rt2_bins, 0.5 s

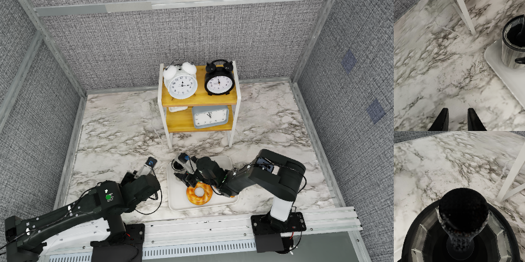R 230 56 76, 49 75 -44, 84 -54 0, 61. L 167 186 176, 73 -6 -68, -42 -82 -38, 21. Camera -182 -6 997, 54 -2 -84, -6 -100 -2

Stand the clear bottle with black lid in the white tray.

0 127 129 129 129 129 128 22 128 128 128 128 128 128 196
